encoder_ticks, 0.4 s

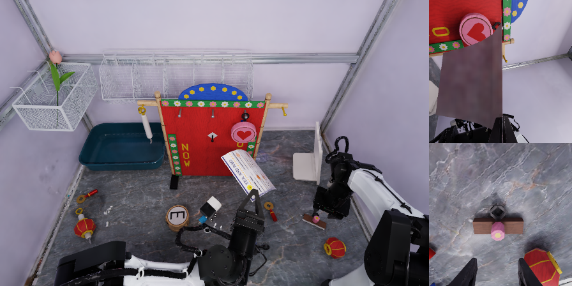R joints -14 92 65 -63 1 15, 267 -377 86, 1 -1 -100, -51 -86 0, 40. L joints -80 102 55 73 -58 -62, 216 -98 316, 92 -33 22, -24 -3 97, 1. Camera -57 18 817, 66 -4 -75, -3 -100 2
1893,3099,2789,1336,2058,2221,40,1134,3204,2668,2877,1393,1345,1

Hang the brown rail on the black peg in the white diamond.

1893,3107,2726,1448,2053,2216,41,1134,3204,2668,2877,1393,1345,0
